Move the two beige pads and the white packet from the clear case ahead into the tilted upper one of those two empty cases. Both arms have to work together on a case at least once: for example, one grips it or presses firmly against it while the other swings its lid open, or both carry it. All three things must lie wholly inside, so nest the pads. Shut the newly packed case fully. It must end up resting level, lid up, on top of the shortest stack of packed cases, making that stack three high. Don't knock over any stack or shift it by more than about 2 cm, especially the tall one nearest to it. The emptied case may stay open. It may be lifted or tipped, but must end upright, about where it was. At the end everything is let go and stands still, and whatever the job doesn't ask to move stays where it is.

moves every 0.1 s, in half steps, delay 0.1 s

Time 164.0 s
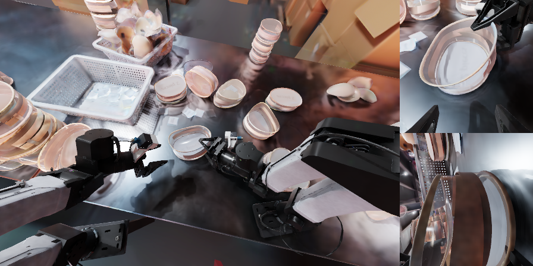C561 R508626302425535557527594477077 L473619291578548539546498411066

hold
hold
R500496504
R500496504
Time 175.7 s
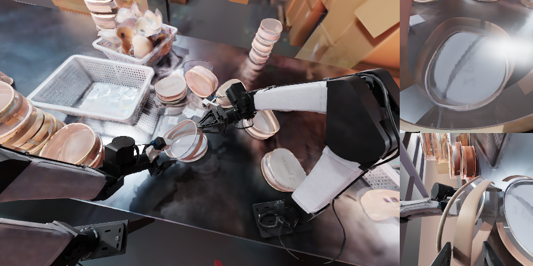C561 R503606310408519466519598505036 L479633296574550544552497415066

R497502495 L502492503
R500506496 L502492503
R501508497 L502492503
R499506498 L502492503
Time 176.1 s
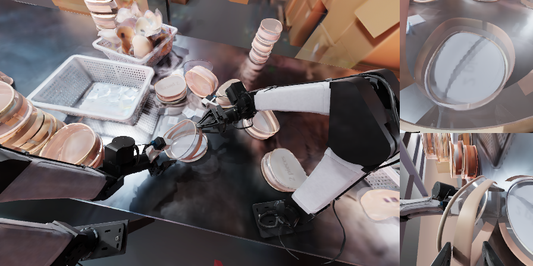C561 R503605310408519466518598506036 L479633296574550544552497415066

R499506498 L502492503
R499506498 L502492503
R500506500 L502492503
R496494498499500498522 L502492503
R492482498499500498522 L502492503
R485468495499500498512 L501494502
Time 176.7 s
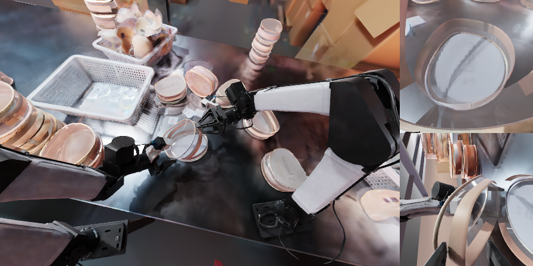C561 R502605309408519465519598505057 L479632296575550544552498415066

R482456497
R476454496 L493500497
R476458496 L489504493
R481468500 L485508490
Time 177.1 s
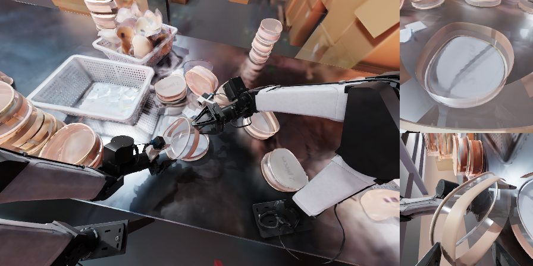C561 R499599306409520464519598505057 L480631297576548545551498414066

R489482509 L477512486
R498492515 L471516483
R501496518 L469520479496498505500
R505496516 L469522479493498504500
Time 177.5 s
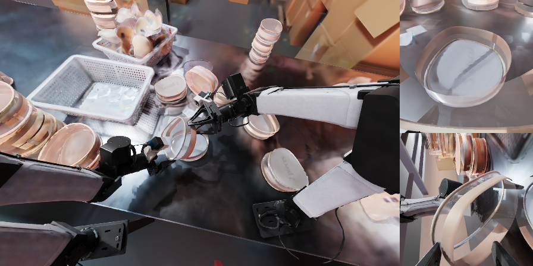C561 R496597305409520463520598504057 L478630296577546545550500414066

R505496516 L470526478491496505500
R507494515 L469528479490496506500
R506494513 L468532477488494507500
R504494511 L469534479486494508500
